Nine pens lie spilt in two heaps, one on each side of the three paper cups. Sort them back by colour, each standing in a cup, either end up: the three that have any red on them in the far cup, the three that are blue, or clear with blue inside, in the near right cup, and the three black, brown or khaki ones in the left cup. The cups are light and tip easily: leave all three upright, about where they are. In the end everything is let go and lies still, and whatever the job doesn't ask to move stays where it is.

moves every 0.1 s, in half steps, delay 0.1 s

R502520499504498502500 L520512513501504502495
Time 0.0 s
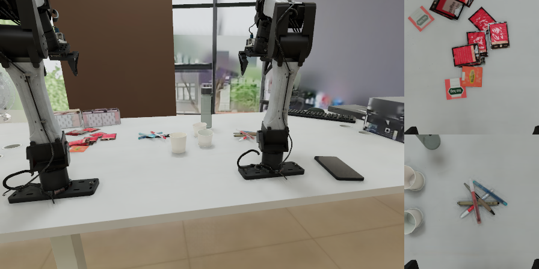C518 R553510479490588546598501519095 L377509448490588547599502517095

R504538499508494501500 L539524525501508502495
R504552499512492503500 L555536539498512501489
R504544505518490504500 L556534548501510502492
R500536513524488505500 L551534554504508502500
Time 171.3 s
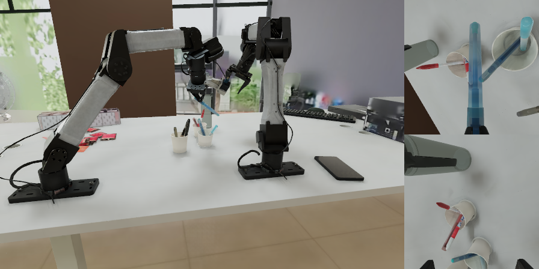C518 R534528505461588527586546476068 L499535469506584554475554420007

R499490496 L497500502
R499490496 L498498504
R500494497 L498498504
L498498504
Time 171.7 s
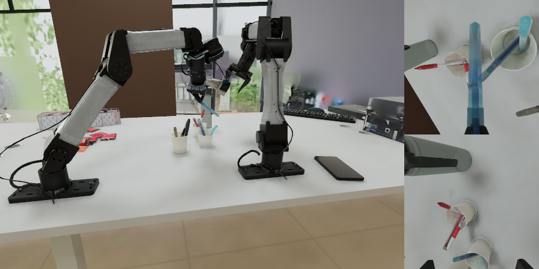C518 R534527505461588528586546476068 L499535469506584554474553420007

L498498504
L498496504
L498496504
L501484504506504505494
L502474503513508510494
L506468501517514519494
L506470498518520527494
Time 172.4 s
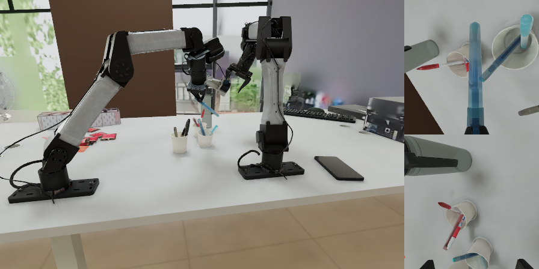C518 R534527505461588528586546476068 L499534469505583556470555422007

L505472496520524533494
L499480498519524538494
L492482499519524541494
L494478502519524541494
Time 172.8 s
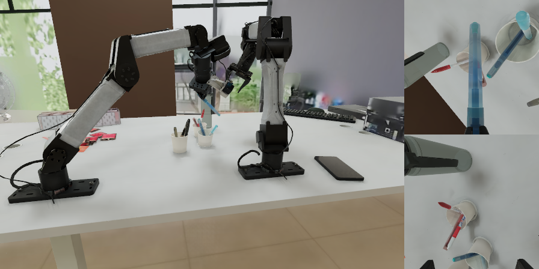C518 R534527505461588528586546476068 L502532468501578562452555432007

L491480502519526541494
L491478502520526543494
L491488502518524544494
L498486504520524543494
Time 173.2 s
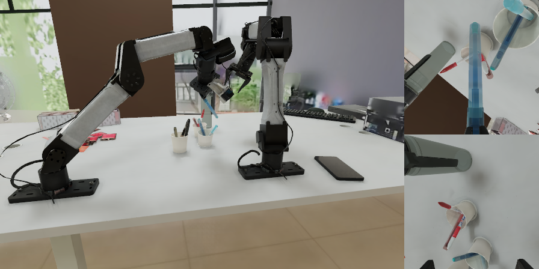C518 R534527505461588528586546476068 L503531467496574567435549442007

L495478504520522540494
L494468502522522539494
L492468503522522539494
L494472505523522540494
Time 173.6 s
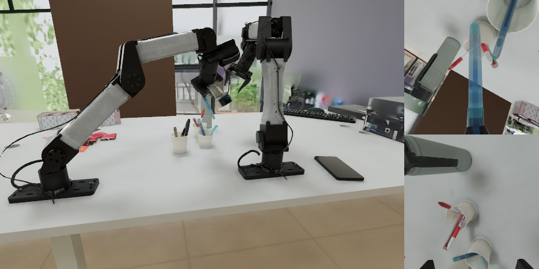C518 R534527505461588528586546476068 L503531466490567573418536456007

L495468504523522537494
L497454502524520535494
L500446503525518529494
L500448503525518526494
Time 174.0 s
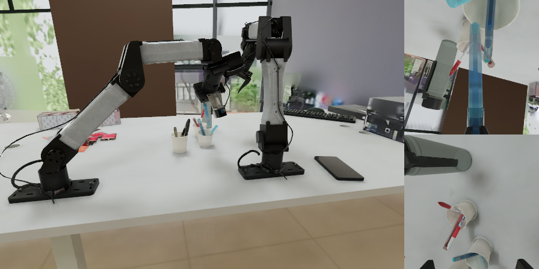C518 R534527505461588528586546476068 L504535466485561578407519468007

L499470506521512521494
L498484507517508515494
L500488510515504503494
L499496508513502498494
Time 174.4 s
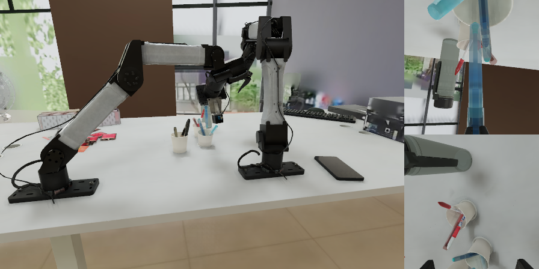C518 R534527505461588528586546476068 L505540466483556581404507474007

L492498513512498493494
L491496522514496489494
L494506522513496490494
L497518520512498493494
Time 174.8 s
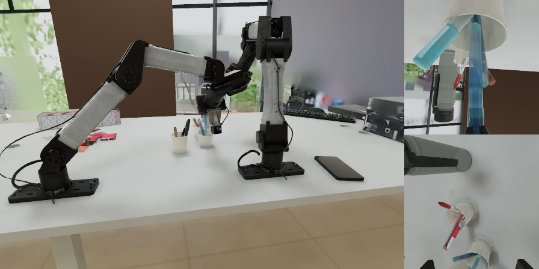C518 R534527505461588528586546476068 L504549466482555581403505475007

L497506520511496492494
L499506518508496491494
L501506517507498490494
L497510515505498494494
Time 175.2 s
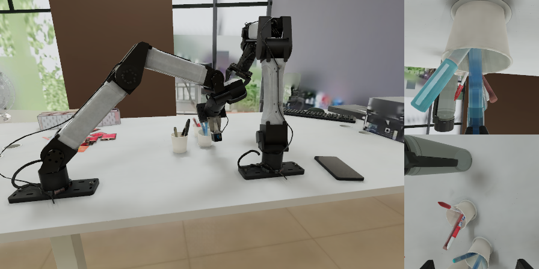C518 R534527505461588528586546476068 L505555466484555582403507476007

L495510514504498495494
L497492515505498494524
L495490514505498494524
L493490510503498498518
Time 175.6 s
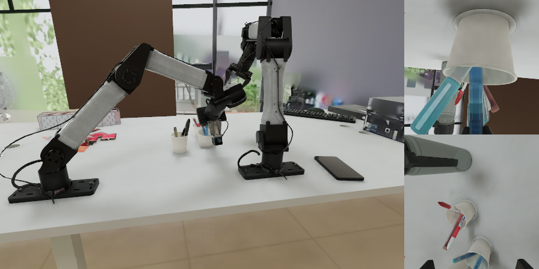C518 R534527505461588528586546476068 L506558467484554582403508476021

L493486510
L493482510
L493484510
L498450497507496492500
L499418483510496490500
L499406468503496488500
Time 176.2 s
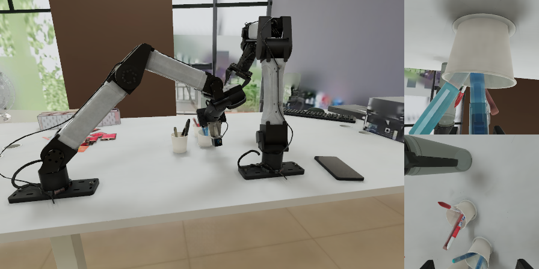C518 R534527505461588528586546476068 L505558467484555582403508476030

L495402461496498488500
L476402465486496488508
L453406475479496489508
L432412484470496490519
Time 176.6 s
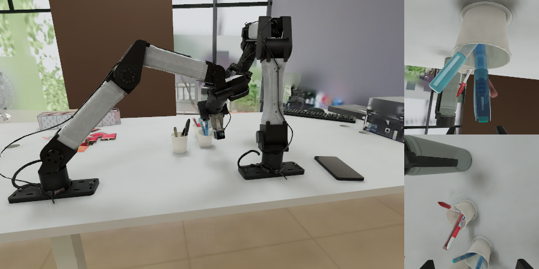C518 R534527505461588528586546476068 L506550462486558580403509476035

L419416486466498491515
L414422495463498491520
L415430494466500491512
L440446493474502492506
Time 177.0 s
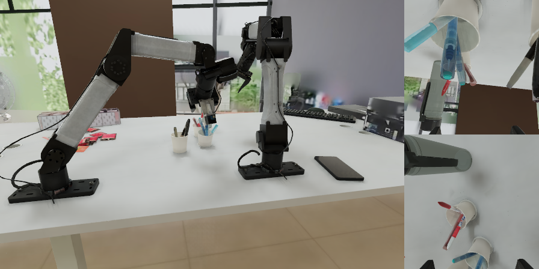C518 R534527505461588528586546476068 L495541461486573567404508472063

L448454492477504493500
L453460491478504494500
L461462492484504495500
L461456495488502494506
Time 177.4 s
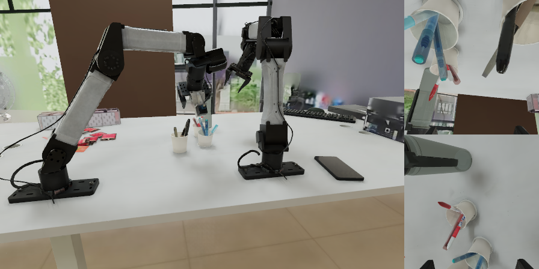C518 R534527505461588528586546476068 L489539461487580558404505471063

L465450497491502492506
L472450496494502492500
L473452498496500491500
L478454497497500492500
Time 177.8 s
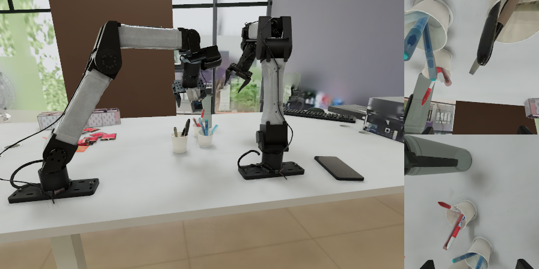C518 R534527505461588528586546476068 L487538461488583555404505472069

L480458497500500493500
L483458498501500492500
L486468498502500493500
L490472497502500493500
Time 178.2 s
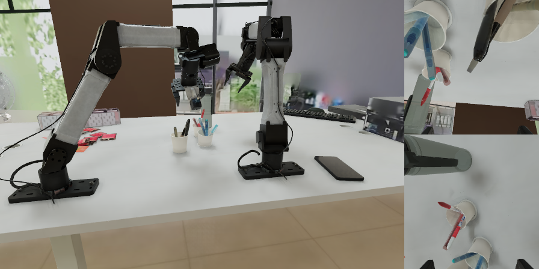C518 R534527505461588528586546476068 L486537461489584553404505472069

L493478498501498494500
L496484498
L499488498
L499488498
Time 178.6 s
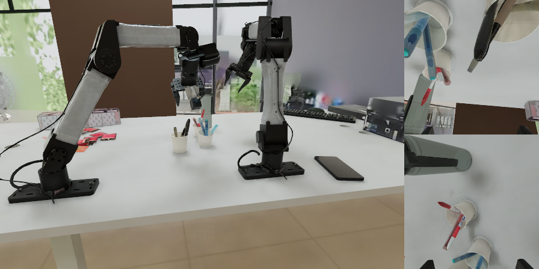C518 R534527505461588528586546476068 L486537461489584553404505472069

L497488500
L496488501
L496488501
L496488501
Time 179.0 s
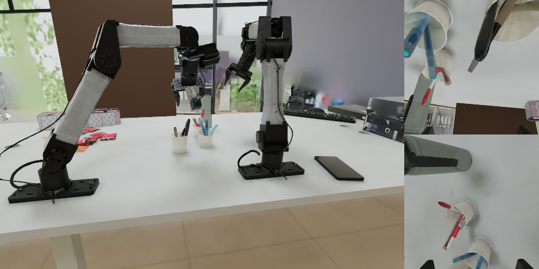C518 R534527505461588528586546476068 L486537461489584553404505472069

L496488501
L496488501
L496488501
L496488498
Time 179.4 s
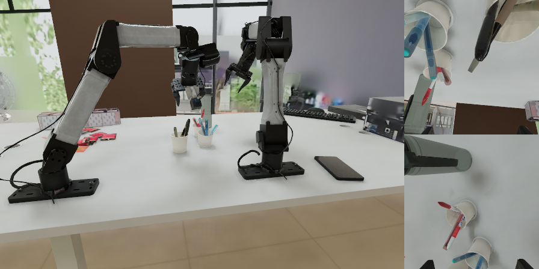C518 R534527505461588528586546476068 L486537461489584553404505472069

L494488499
L497488500
L497488500
L496488498
L496488498
L496488498
L496488501
L496488501
L496488498
L496488498
L496488498
L497488500
L496488498
L496488498
done
